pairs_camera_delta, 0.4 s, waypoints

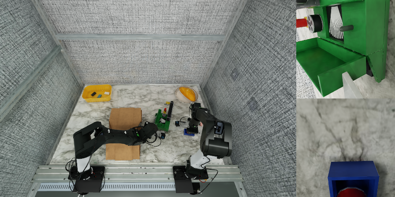R 295 231 889, 0 63 78, 18 -76 62, 27. L 26 189 876, 32 -20 93, -25 93 29, 0. Camera 873, 0 -63 -78

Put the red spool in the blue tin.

R: position x=-1 y=+0 z=+3 rotation rx=+0.4 ry=+0.0 rz=-0.1 grip=-10 | L: position x=+0 y=+0 z=+0 rotation rx=-0.1 ry=+0.1 rz=+0.0
